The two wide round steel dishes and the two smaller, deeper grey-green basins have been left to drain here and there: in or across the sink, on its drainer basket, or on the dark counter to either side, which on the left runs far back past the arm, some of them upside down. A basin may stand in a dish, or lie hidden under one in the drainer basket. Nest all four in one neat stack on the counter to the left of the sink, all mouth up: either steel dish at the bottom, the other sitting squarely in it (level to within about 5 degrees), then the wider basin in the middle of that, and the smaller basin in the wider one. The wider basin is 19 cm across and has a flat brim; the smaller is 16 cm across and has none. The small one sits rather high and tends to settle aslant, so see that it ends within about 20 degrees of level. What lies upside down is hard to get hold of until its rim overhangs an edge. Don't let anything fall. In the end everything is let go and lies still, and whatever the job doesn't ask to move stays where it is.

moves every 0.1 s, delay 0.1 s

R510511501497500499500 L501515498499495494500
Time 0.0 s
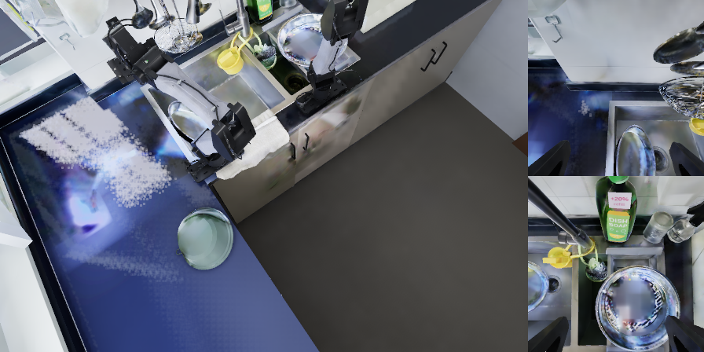C567 R507675498473587542582498557092 L392676420452554569582500557092

R519522502494501498500 L501530496498490488500
R534538502488504499492 L505549495496485482494
R540545501486506501492 L508558493495483479494
R545549498484508505489 L512564490493480478491
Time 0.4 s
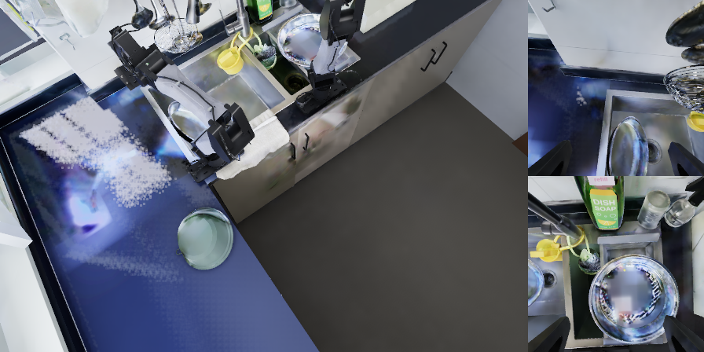C567 R516684499479591535586501551087 L394687420455563564578492562088

R545550496483508509493 L513566487493477477494
R546550494483510514490 L516567484492474479490
R546551492484512517493 L518567481491472480493
R546551489486514521488 L519565479490470483489
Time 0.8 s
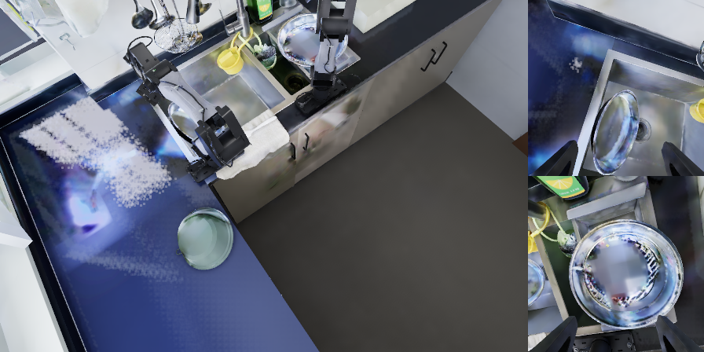C567 R535701497478596519594515532074 L400709417462578549562483576077

R546550487488515524491 L519562477491468486492
R546550485491517526488 L519561476491468490487
R545550483493518528492 L519560476491468494491
R538545482496517526491 L518557476492471499486
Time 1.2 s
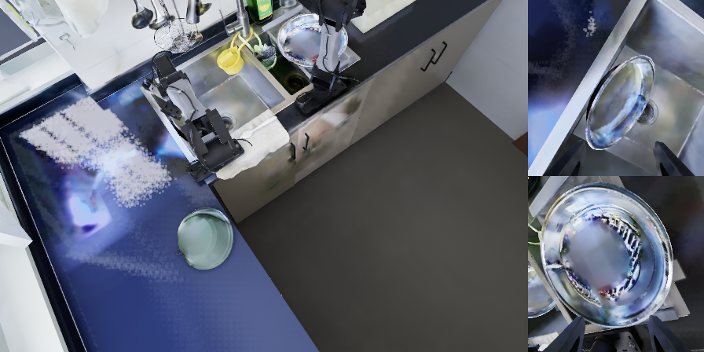C567 R558722491460591511591541499057 L411734409467591526537487592059

R532540484498516524495 L516555476492474502490
R518528488499511519495 L512548475493480504489
R509519490499508516500 L509542475492484505494
R498507495500504511500 L505529479493490505495
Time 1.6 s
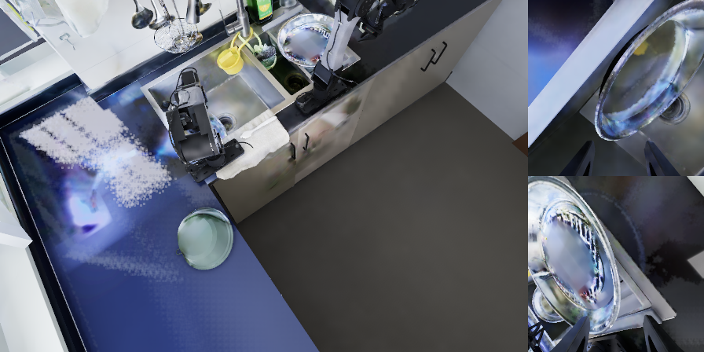C567 R569734486448584514582554482051 L419751402467594510524498597046

R492499498501502509500 L504521481493495505500
R490495500502501507500 L499510488496497504500
R489495499501501507500 L497504492498498504500
R489495498501501507500 L495500494498498504500
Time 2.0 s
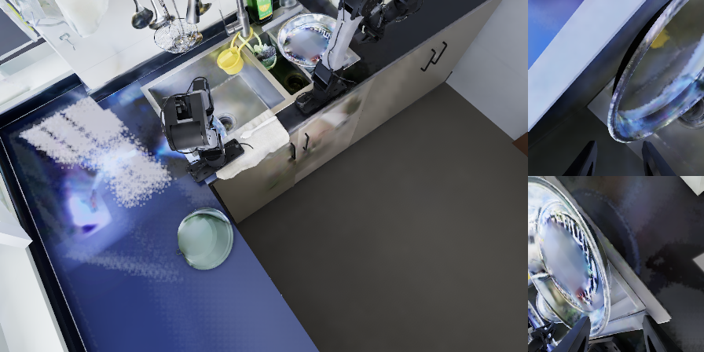C567 R571736486446583515581556481051 L421758398465594503520504598043

R489495498501501507500 L496500493498498504500
R490495497500501507500 L496500492497498503500
R491496497499500506500 L496500491497498503500
R492497496498500505500 L497500492497499503500
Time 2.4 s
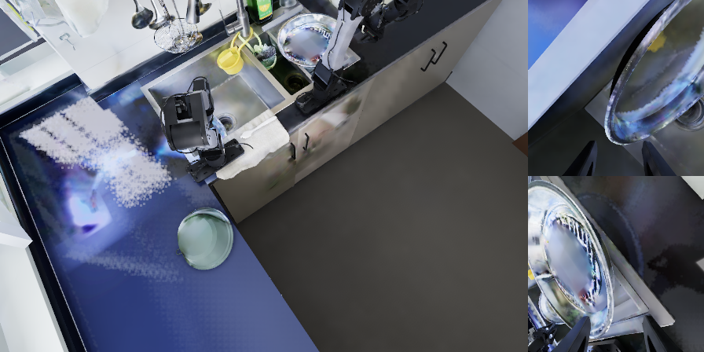C567 R570735487444581517579558481051 L421758398464593504519503598043

R494498497498500504500 L498500493497499502500
R496499497498500503500 L499500494
R498500498 L500500495
L501501495
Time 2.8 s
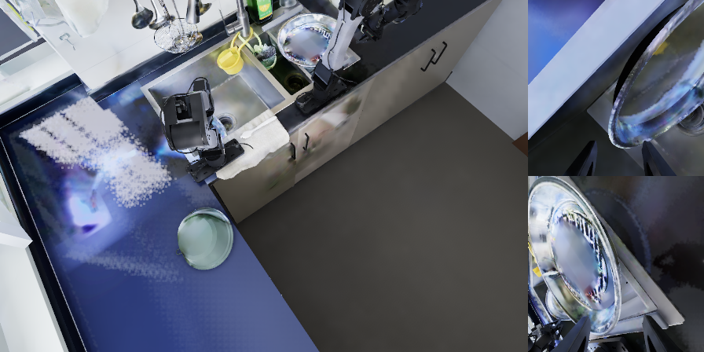C567 R568734486441579516577561481051 L420758397462592503518504598043

L501501496
L501501497
L501500498
hold
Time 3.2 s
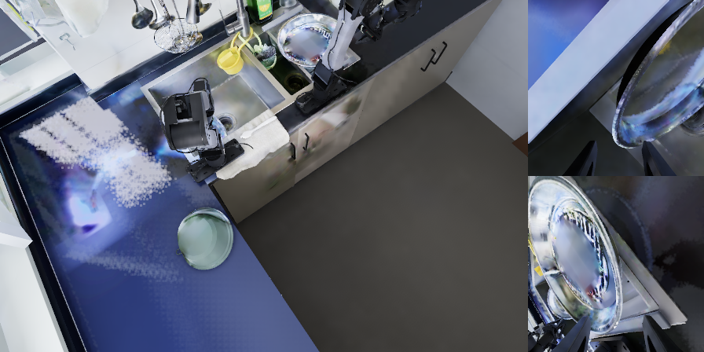C567 R568734486441579516576561480051 L420758396462592501518506598043

hold
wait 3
R500505503501500498500 L497504507503502500500
R499510505502501497500 L495507514506503501500
R495517507502501498494 L492513516507503501500
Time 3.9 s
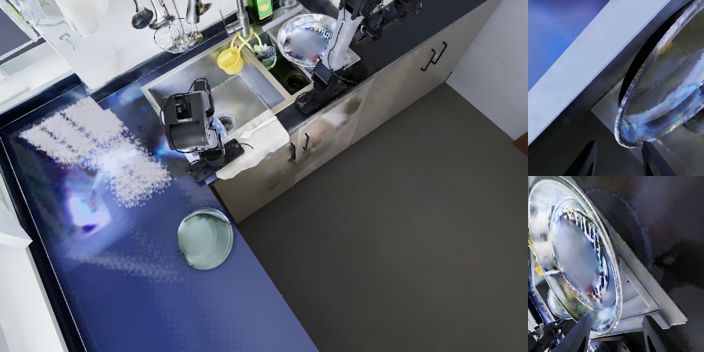C567 R567735485440579516576562480051 L420759396462592501518507598043

R493521508502502497494 L489516519508503501500
R490523510502501498493 L487518518508502501495
R488524512503501498500 L487519519508503501495
R488521511502501498495 L490517516507503501500
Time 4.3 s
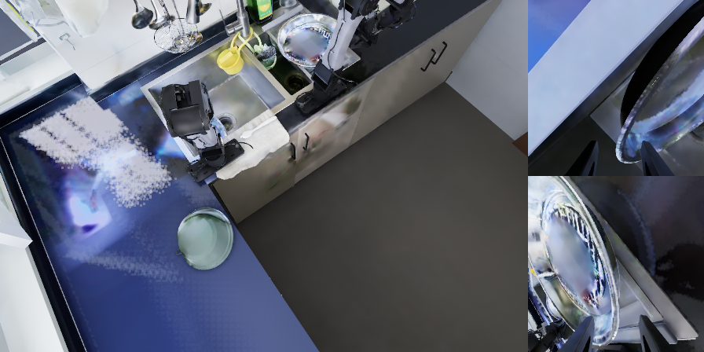C567 R564740485440578515576562480043 L418764395461592500518507598040

R489519510 L492515514506503500500
R492514508501501499500 L495511511505502499500
R493511506 L497509507503501498500
R496508506502501499461 L498506508504501498462
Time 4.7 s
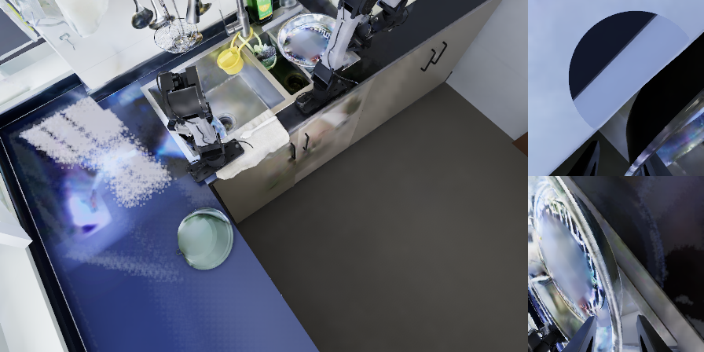C567 R560744485439578514575562479039 L416769394461592498517510598038

R497506506502500499461 L499504509504501499462
R499504507502500499484 L500502508504502499484
R500500500500500500504 L500500500500500500504
L500500500
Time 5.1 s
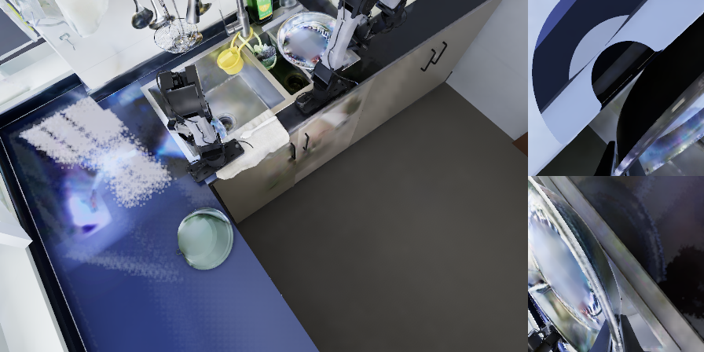C567 R560745485439578514575563478008 L416769396462593500518507598009

hold
hold
hold
hold
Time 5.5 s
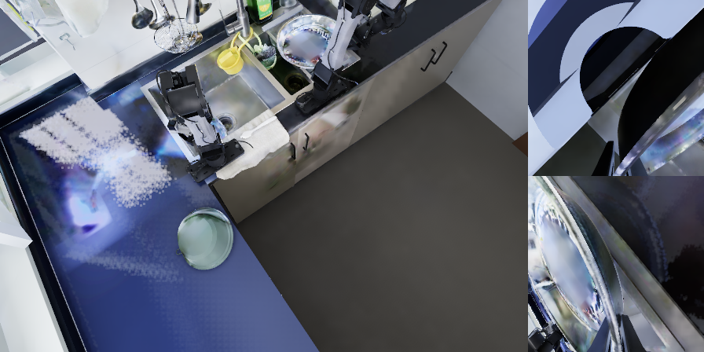C567 R559745485438577514574564478011 L416769395463593500518507598011

R501501501500499499489 L499500501501500500489
R502501501500500499489 L499500501500500500489
R501500501500500499493 L499500501500500500492
R500500501500501500493 L499500501500500500492
